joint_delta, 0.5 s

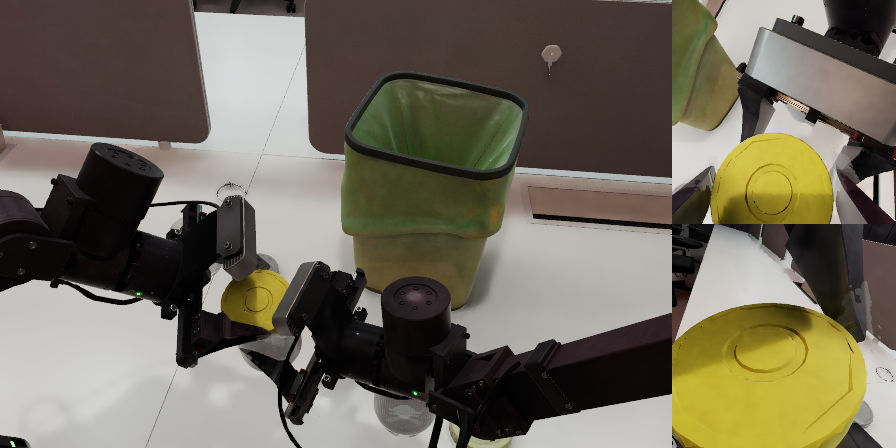R joints 59 79 29 43 -10 -19, 190 65 183, 34 93 -15, 92 -30 26, 70. L joints -44 51 52 -37 16 33, 175 68 238, 33 -74 -59, -94 -21 -25, 74. Camera -249 -62 701, 76 9 -64, 12 -99 0

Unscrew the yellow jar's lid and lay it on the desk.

R547514484567628527479 L436479509513387397478
